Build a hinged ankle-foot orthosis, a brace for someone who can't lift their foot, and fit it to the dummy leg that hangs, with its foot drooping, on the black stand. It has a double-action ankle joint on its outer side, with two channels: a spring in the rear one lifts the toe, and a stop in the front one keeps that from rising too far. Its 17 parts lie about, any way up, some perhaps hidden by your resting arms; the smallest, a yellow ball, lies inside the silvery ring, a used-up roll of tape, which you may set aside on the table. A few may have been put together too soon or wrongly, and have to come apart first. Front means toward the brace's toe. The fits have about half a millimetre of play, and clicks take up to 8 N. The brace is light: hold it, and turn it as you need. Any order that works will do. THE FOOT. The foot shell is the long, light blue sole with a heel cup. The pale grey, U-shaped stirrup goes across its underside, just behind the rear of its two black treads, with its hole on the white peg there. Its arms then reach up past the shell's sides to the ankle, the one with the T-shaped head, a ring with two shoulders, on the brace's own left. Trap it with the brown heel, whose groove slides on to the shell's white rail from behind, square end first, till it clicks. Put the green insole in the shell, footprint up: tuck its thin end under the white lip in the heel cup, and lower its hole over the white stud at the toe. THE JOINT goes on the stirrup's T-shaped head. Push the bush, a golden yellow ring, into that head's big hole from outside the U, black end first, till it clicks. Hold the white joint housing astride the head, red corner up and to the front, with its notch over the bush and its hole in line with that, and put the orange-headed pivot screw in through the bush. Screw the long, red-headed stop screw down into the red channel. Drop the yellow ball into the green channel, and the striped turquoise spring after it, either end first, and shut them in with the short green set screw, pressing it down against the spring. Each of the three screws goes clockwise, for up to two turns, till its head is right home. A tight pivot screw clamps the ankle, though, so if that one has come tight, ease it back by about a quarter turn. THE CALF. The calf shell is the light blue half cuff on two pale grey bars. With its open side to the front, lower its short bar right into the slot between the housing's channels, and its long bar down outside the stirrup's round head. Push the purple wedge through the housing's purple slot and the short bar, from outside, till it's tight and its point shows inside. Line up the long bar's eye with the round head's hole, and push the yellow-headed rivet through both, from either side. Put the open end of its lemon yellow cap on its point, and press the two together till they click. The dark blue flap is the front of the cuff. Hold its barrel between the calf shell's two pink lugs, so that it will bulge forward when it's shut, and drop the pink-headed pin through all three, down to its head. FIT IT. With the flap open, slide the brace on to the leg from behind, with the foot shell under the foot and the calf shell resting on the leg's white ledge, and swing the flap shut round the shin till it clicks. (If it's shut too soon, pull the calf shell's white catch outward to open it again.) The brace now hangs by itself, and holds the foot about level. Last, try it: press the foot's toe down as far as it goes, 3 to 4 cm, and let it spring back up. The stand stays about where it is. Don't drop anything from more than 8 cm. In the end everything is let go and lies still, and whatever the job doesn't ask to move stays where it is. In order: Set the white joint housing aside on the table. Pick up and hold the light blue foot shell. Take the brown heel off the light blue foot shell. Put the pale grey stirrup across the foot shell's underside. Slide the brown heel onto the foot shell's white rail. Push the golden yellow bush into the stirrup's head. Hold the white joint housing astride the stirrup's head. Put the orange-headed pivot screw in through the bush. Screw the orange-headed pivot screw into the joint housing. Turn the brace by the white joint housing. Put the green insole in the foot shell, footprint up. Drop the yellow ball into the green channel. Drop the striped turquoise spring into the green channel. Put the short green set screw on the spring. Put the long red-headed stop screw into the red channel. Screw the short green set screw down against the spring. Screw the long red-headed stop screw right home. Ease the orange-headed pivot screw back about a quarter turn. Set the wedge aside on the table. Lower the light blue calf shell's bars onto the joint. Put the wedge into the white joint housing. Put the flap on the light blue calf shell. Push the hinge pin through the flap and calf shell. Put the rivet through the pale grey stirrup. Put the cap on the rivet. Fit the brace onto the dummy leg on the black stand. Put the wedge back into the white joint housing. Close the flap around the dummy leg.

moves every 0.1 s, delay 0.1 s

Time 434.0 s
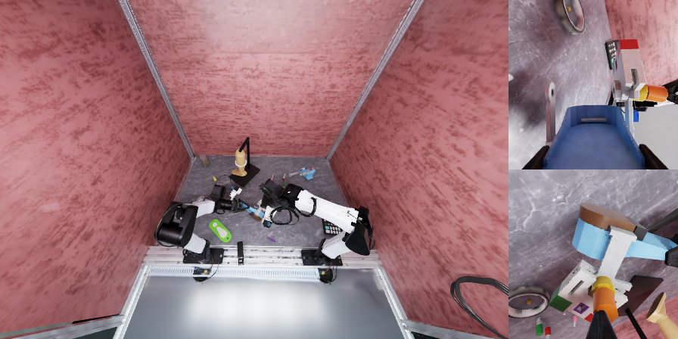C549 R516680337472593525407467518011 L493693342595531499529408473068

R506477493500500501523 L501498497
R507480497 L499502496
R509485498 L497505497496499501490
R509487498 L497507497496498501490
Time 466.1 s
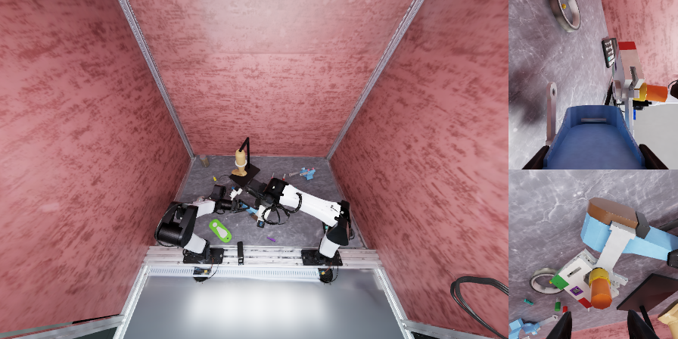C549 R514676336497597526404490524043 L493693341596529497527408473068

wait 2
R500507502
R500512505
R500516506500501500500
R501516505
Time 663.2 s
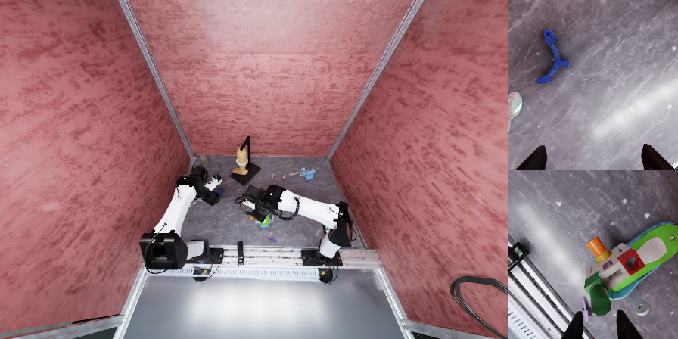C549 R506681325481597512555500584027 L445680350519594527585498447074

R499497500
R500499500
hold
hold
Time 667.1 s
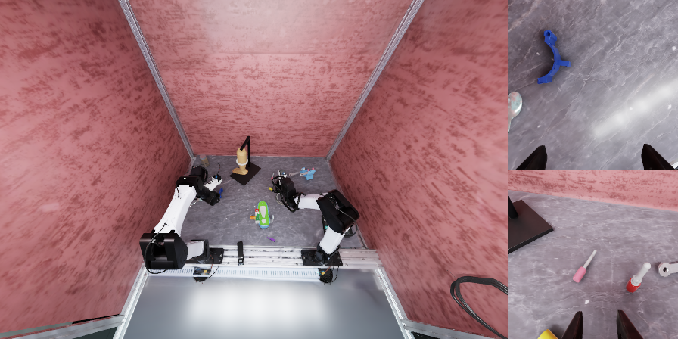C549 R547700396492542591599493512027 L445680350519594527585498447074

R523504514515508506500
R519497513515507506500
R517496510513506506500
R515497507511505505500
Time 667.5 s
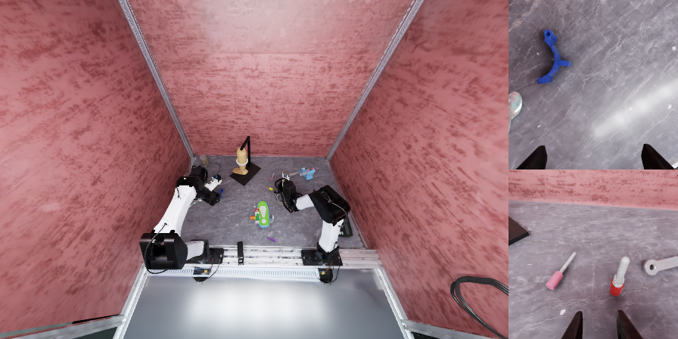C549 R552704399496534594600496506027 L445680350519594527585498447074

R514498505509505504500
R514499504508505503500
R514501503507505503500
R515502503507504503500
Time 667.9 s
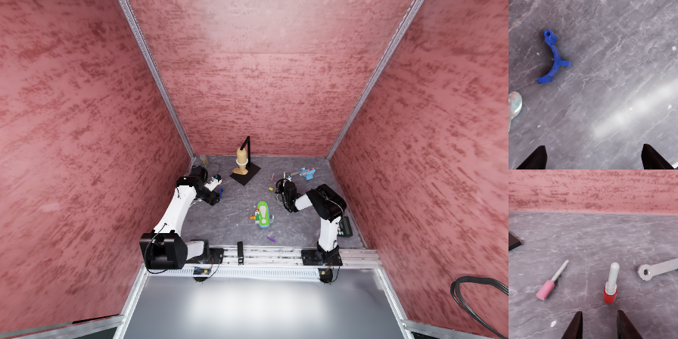C549 R554704401498529596600497503027 L445680350519594527585498447074

R514503502506504503500
R512502501506503502500
R509499500505503502500
R508498499504502502500
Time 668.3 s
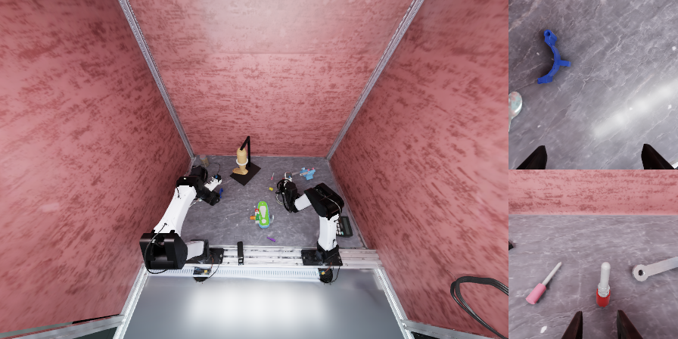C549 R556705402500527596600498501027 L445680350519594527585498447074

R508498498504502501500
R508499498504502501500
R508499498504502501500
R507499499503502501500
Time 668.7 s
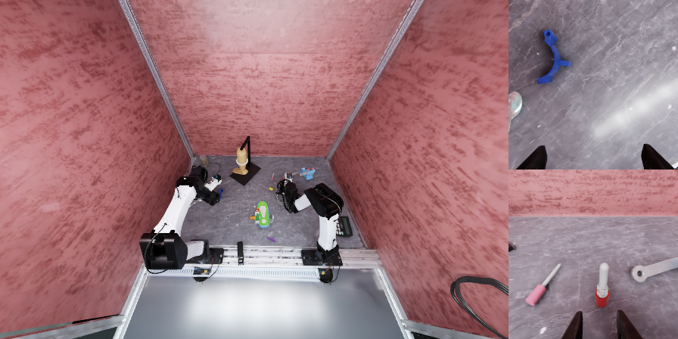C549 R557705401500526597600499500027 L445680350519594527585498447074

R504497500503501501500
R501496501
R500498501
hold
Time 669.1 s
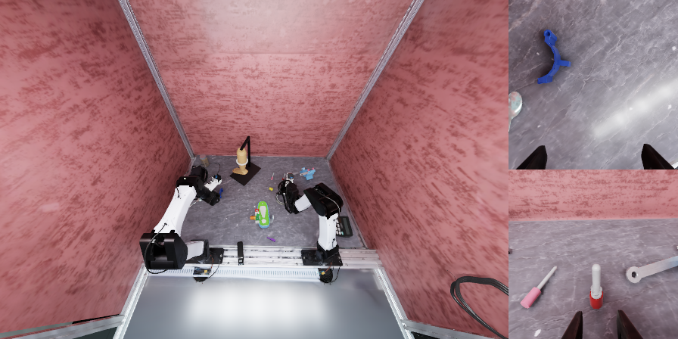C549 R558704402501523597600500499027 L445680350519594527585498447074

hold
hold
hold
R500503508499502500500
R499504515499504500500
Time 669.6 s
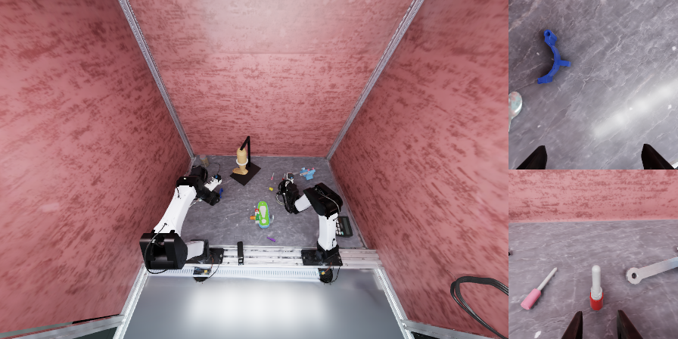C549 R558704402501523597600500499027 L445680350519594527585498447074

R499504520499505500500
R498502521500506500500
R499501515499504500500
R500502512499503500500
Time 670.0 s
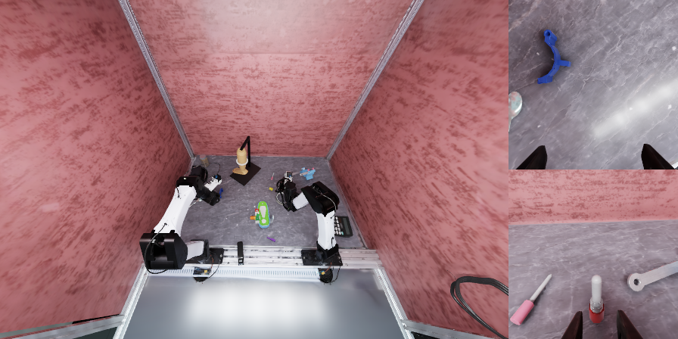C549 R558706407506523597600499494027 L445680350519594527585498447074

R500502511
R500502513
R500502513
R499502513499501501500
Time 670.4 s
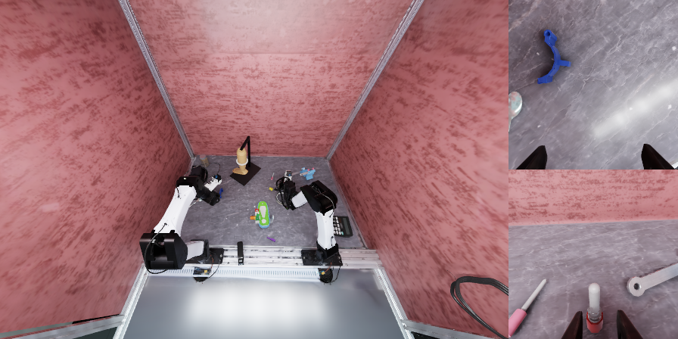C549 R559707409507523597600499493027 L445680350519594527585498447074

R498501512
R497500509
R497500506
R496500505
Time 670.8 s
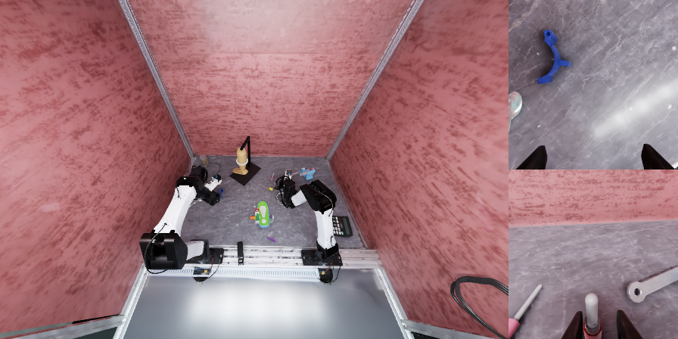C549 R559707411508523597600499492027 L445680350519594527585498447074

R496500505
R496499505
R497499503
R498500501
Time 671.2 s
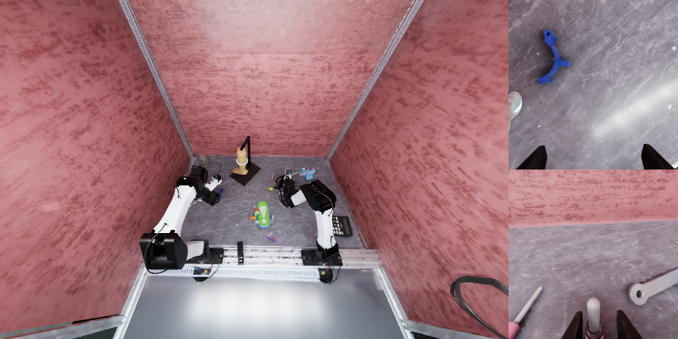C549 R559707412508523597600500492027 L445680350519594527585498447074

hold
R498499501
R498499501
R498498501
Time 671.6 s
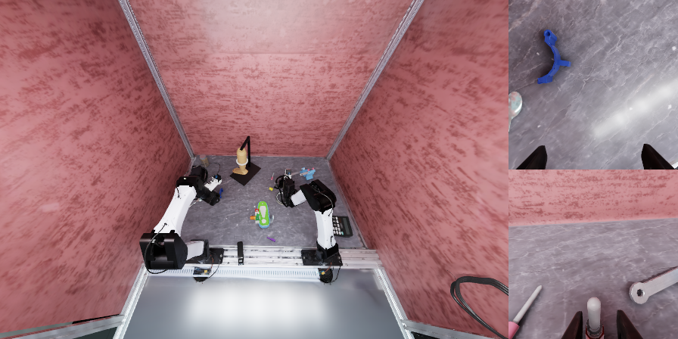C549 R559707412508524597600500492027 L445680350519594527585498447074

hold
hold
R499499500500500500474
R499499500500500500474
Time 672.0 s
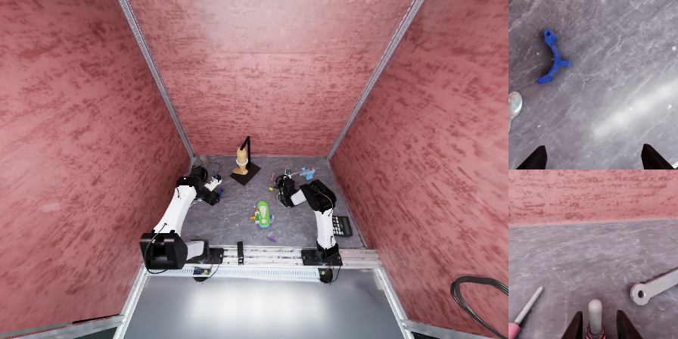C549 R559707412508524597600500492011 L445680350519594527585498447074

R499499500500500500490
R500499500500500500494
R500499500500500500493
R500499500500500500494
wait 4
R495489500498499499494
R489479501495497498494
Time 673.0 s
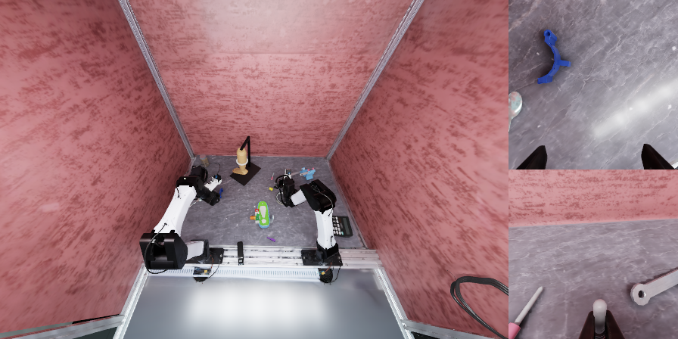C549 R559707412508524597600499492008 L445680350519594527585498447074

R481481503488494496494
R472484505483491494493
R468490501479489493494
R469500493474489491494
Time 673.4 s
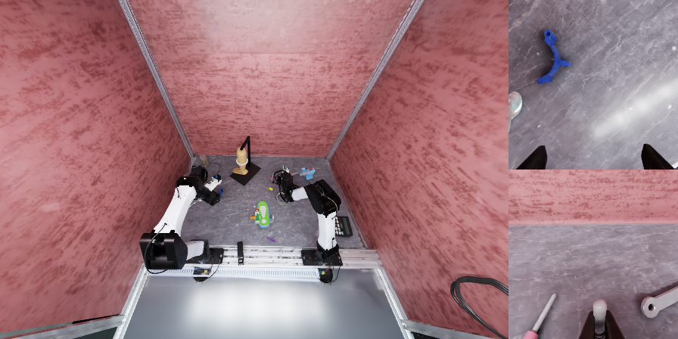C549 R552701416503535594600496498008 L445680350519594527585498447074

R475503482471489490494
R479499476471489490494
R483492468471489490494
R486487462471489491494
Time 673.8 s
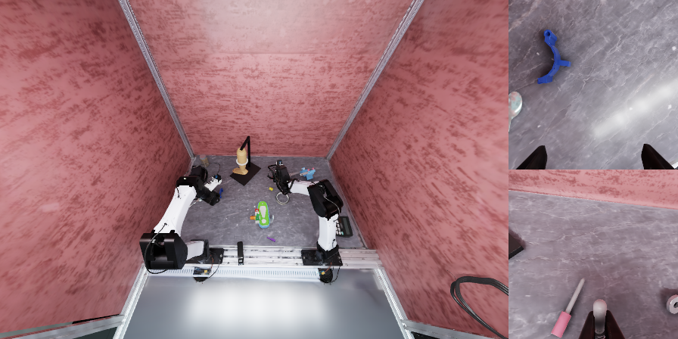C549 R544701413498558581599489510008 L445680350519594527585498447074

R490482454471489491493
R494479447471489491494
R499483441470490490493
R501487438470490490493
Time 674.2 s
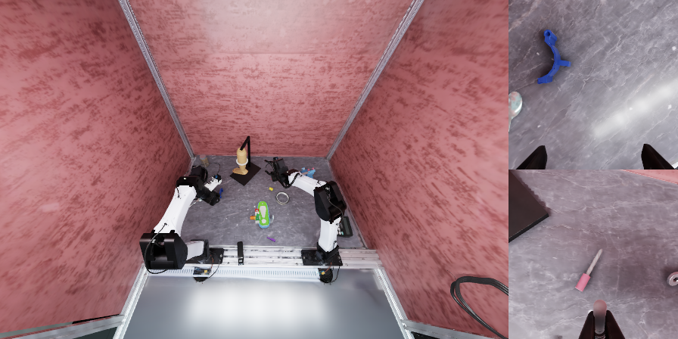C549 R540694403495577564597488522008 L445680350519594527585498447074

R504495449477492492494
R505510450477493492493
R505520452477493492494
R503518459480494493493
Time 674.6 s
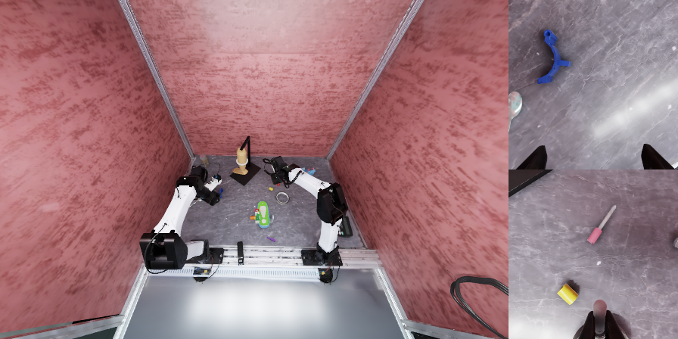C549 R540695390497590544595488530008 L445680350519594527585498447074

R500521459480494494494
R500527458478493493494
R501528461479494493494
R503530457476494492494
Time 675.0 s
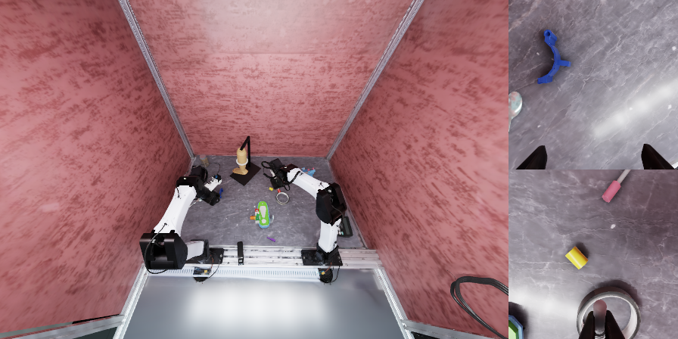C549 R539700380499596529593490536008 L445680350519594527585498447074

R505528453475494492494
R504522459478495493494
R506521454476494492494
R507520450474494491493
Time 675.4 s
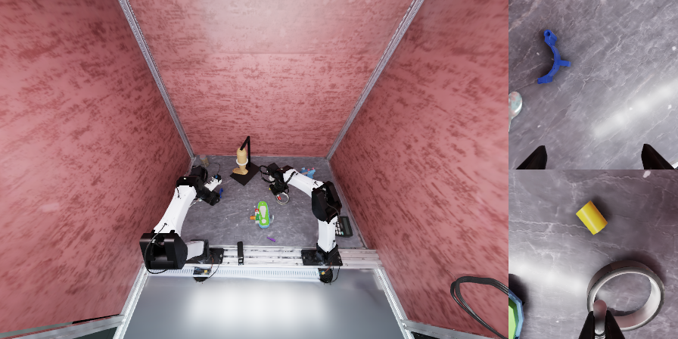C549 R539707370502599512591493540008 L445680350519594527585498447074

R508516456477495492493
R509515452476495492494
R510513452476496492494
R510511453476496492494
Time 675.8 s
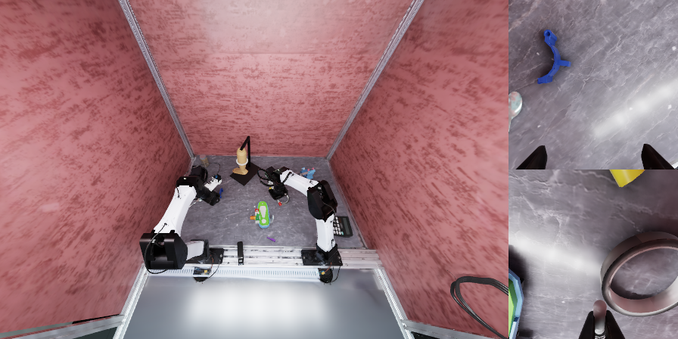C549 R540710361507600495590496544008 L445680350519594527585498447074

R510514456478496492493
R510514462481496492494
R510513467483497493493
R511513469484497493494
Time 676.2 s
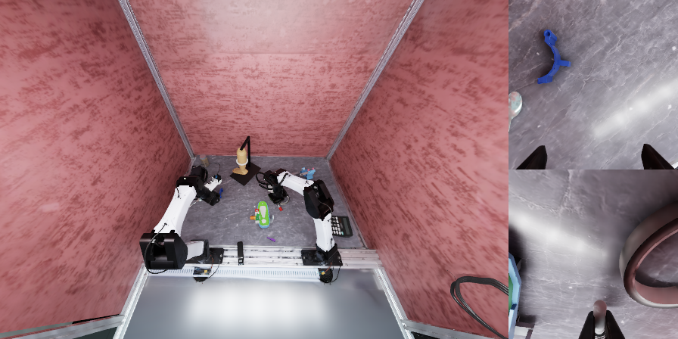C549 R540714355510598484589498545008 L445680350519594527585498447074

R512512470485497494493
R512510472486497494494
R511510473487497494493
R512513474488497494493
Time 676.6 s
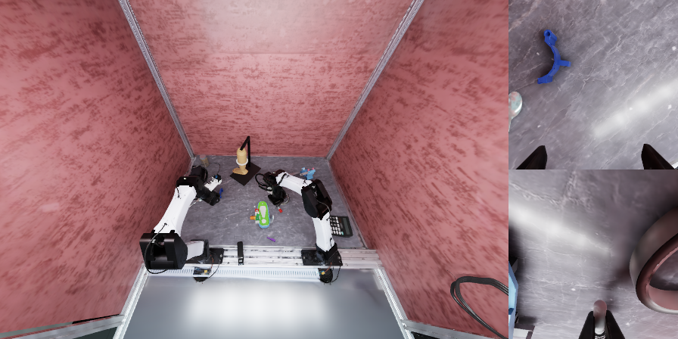C549 R539715353510598481589500546008 L445680350519594527585498447074

R512515475488497494493
R512514476489497494493
R511512478490497495494
R511509478490497495494
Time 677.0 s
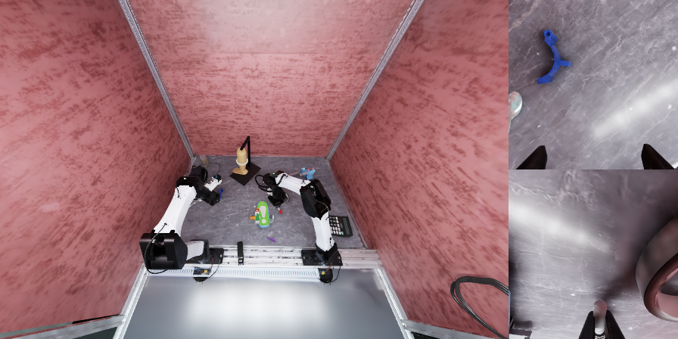C549 R540718352511597479589500546008 L445680350519594527585498447074

R511508479490497495494
R510507479490498495493
R510507479490498495494
R510505480491498495494
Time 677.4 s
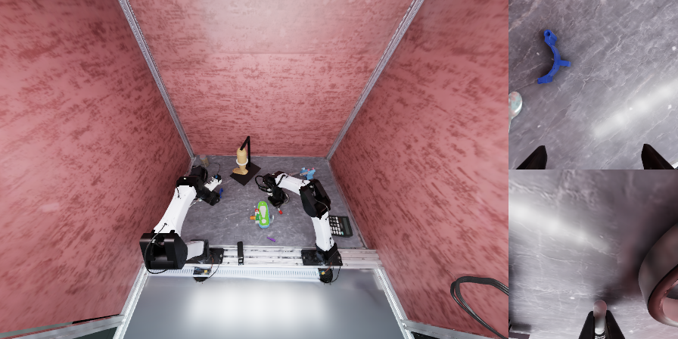C549 R540719351512597477589500547008 L445680350519594527585498447074

R508502484493498496493
R505500490496499498493
R503500495
R502500499
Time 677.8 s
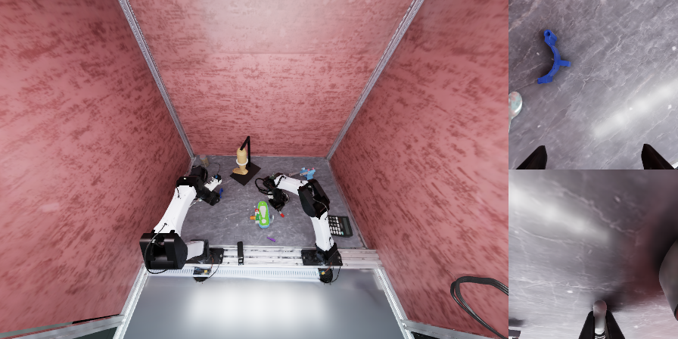C549 R542719347515595472588500548008 L445680350519594527585498447074

hold
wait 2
R501500501500501500515
R501500501500501500515
R500500500500500500512
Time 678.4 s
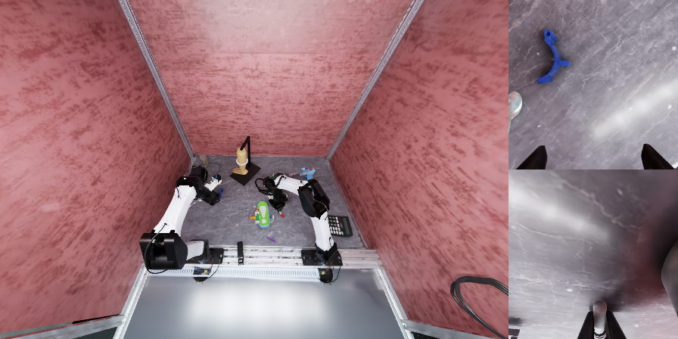C549 R542720346515594471588500548021 L445680350519594527585498447074

hold
R499499501
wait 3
R498487505501501500500
R497474509502501501500
R497471506508500505515
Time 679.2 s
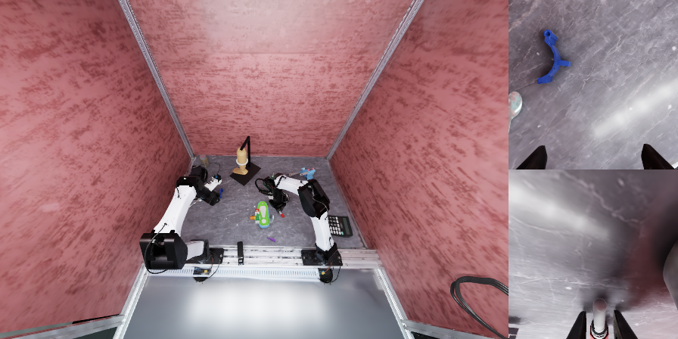C549 R542718346516594471588500548021 L445680350519594527585498447074

R499474500515500508515
R504480493520500511508
R503484496525500514500
R497490501528500516500
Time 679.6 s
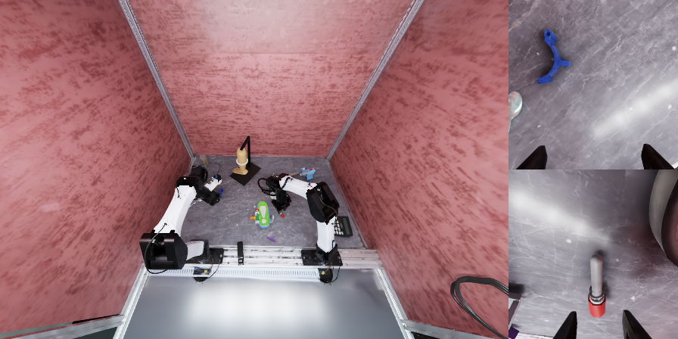C549 R546712341509598480588501548036 L445680350519594527585498447074

R494495505529501516500
R493495508530501516500
R493494510531501517500
R492491512530502517500
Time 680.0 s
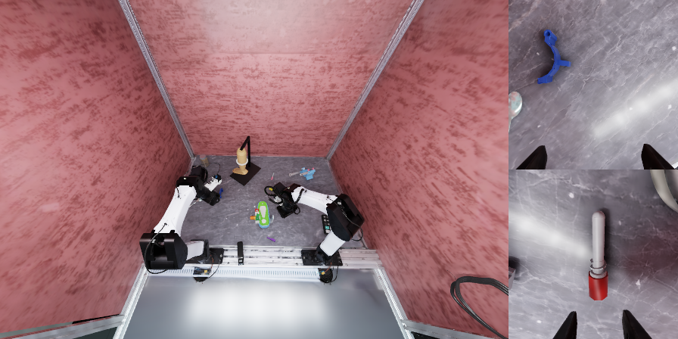C549 R549713335498600501587501549036 L445680350519594527585498447074

R491490513528502516500
R488489516525502514500
R487489518520502511500
R489488517518502510500
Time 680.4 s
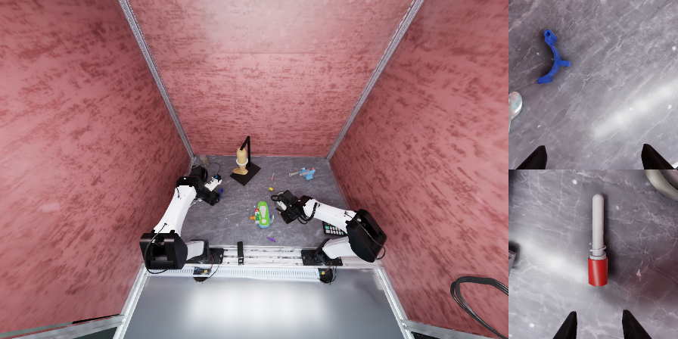C549 R549713333489598518587501550036 L445680350519594527585498447074

R490488515518502510500
R493489511519502511500
R493487510520502511500
R491487514517503510500
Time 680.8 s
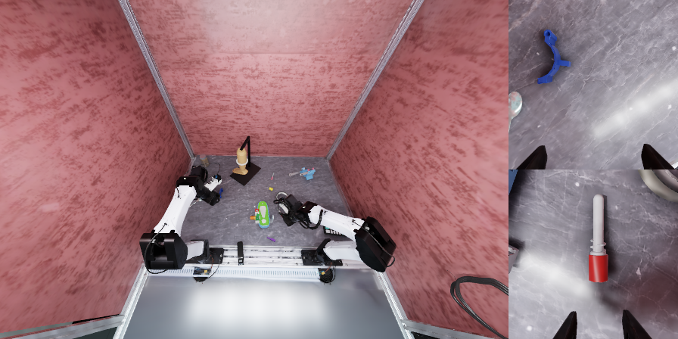C549 R551713332484595527586500550036 L445680350519594527585498447074

R488486517513503508500
R487487519511503507500
R489488517510502506500
R489488516509502506500
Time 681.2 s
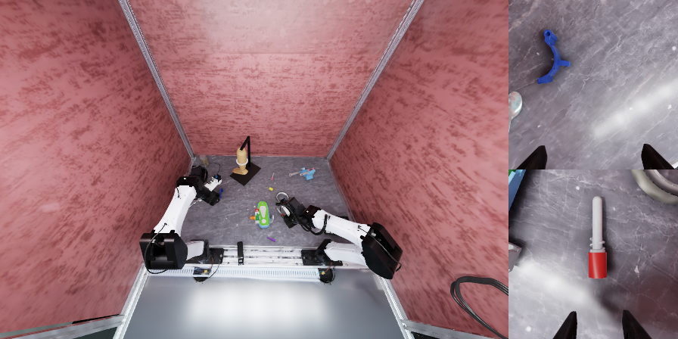C549 R550712332482593531587500550036 L445680350519594527585498447074

R490489515509502505500
R491490514508502505500
R492491511506501504500
R495494507504501503500
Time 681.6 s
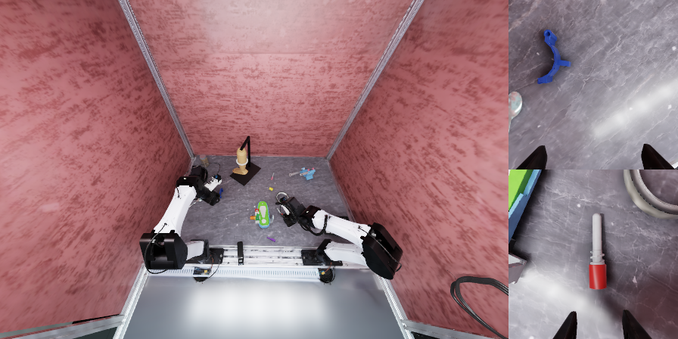C549 R548711335480591537587500549036 L445680350519594527585498447074

R497496504
R499498502
hold
hold
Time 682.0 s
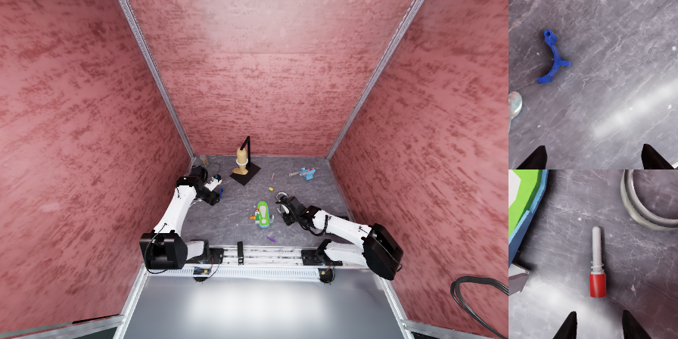C549 R548710337479590539588500548036 L445680350519594527585498447074

hold
R499507503
R498513506
R497518508
R498520507
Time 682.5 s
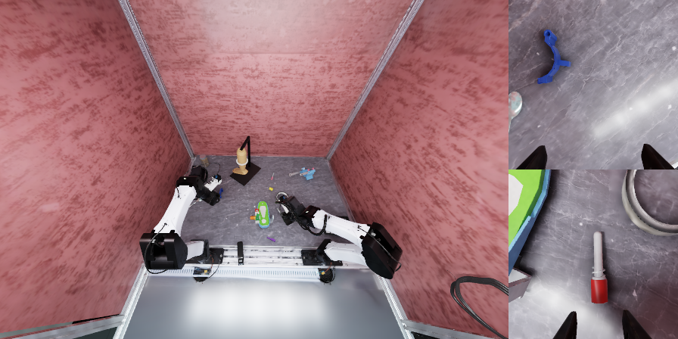C549 R547712338478589539588500548036 L445680350519594527585498447074

R500515505
R499511505
R499511504
R499513503
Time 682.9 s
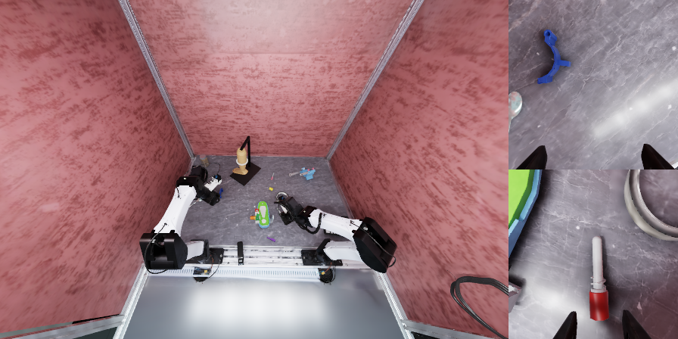C549 R546714340478589540588500548036 L445680350519594527585498447074

R500515503
R501514502
R501512502
R501509501
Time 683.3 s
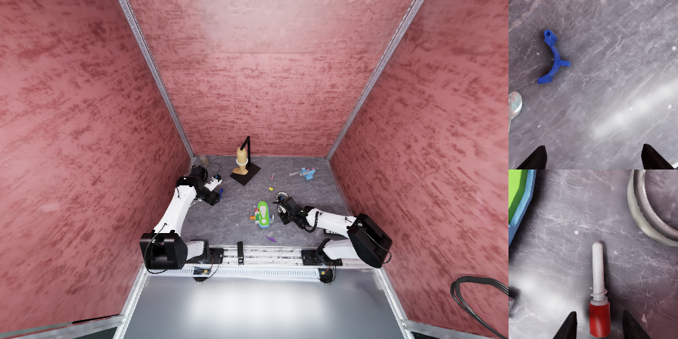C549 R545717341479589540588500547036 L445680350519594527585498447074

R501507500
R502507499
R503507498
R503507497
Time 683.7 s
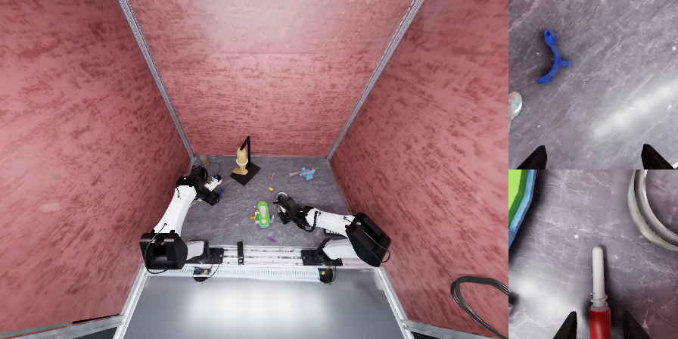C549 R545717341478589541588500548036 L445680350519594527585498447074

R503506497
R501504497
R500502498
hold
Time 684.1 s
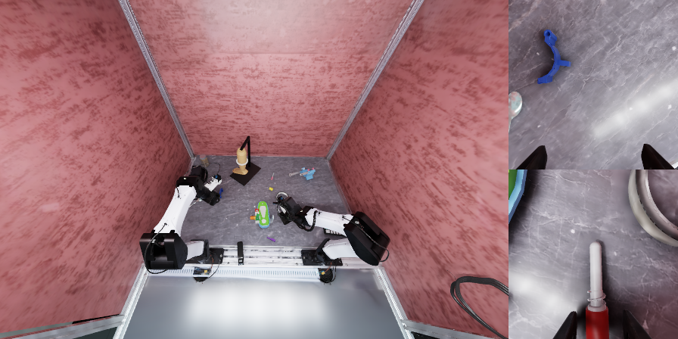C549 R546719341479590539588500548036 L445680350519594527585498447074

hold
R500500500500500500465
R500500500500500500465
R500500500500500500485
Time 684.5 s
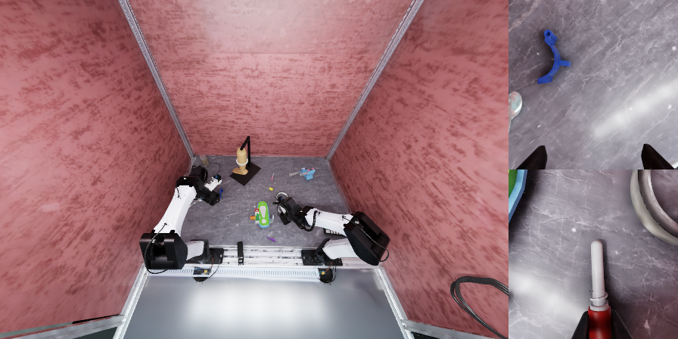C549 R546719341478590539588500548015 L445680350519594527585498447074

R500500500500500500486
R500500500500500500486
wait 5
R498487500499501501490
R496474500497502502490
R487464501492507506490
R477457504488511511490
R473458503484514514490
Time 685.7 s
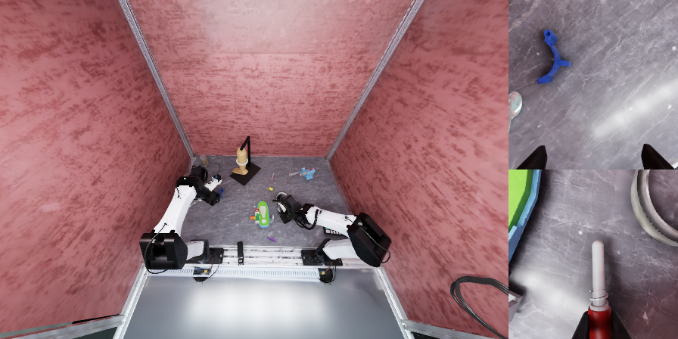C549 R542712342476590535589506545015 L445680350519594527585498447074

R475463497480515514490
R478467492477516512490
R479467490476517512490
R479464489475517511490
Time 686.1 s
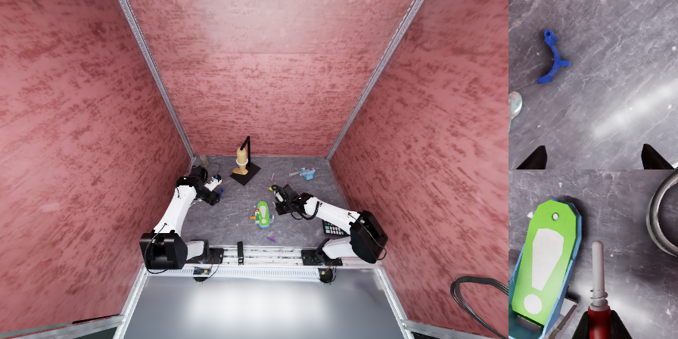C549 R534701343467591524592525530015 L445680350519594527585498447074

R481462488475517511490
R482461487474517510490
R483460485474517510490
R485460484474517509490
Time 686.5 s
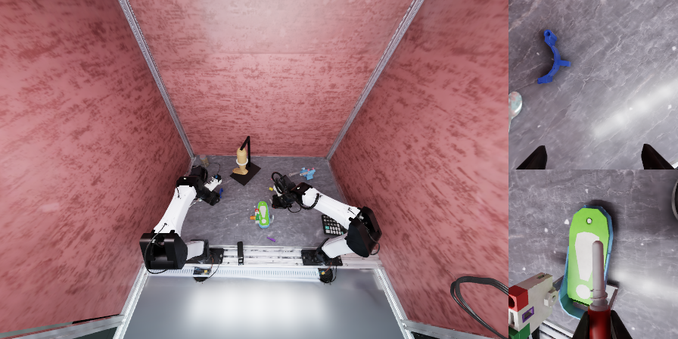C549 R527689342460591512591539509015 L445680350519594527585498447074

R486459482473517509490
R487462482472516508490
R487466483472516507490
R486474484471516506490
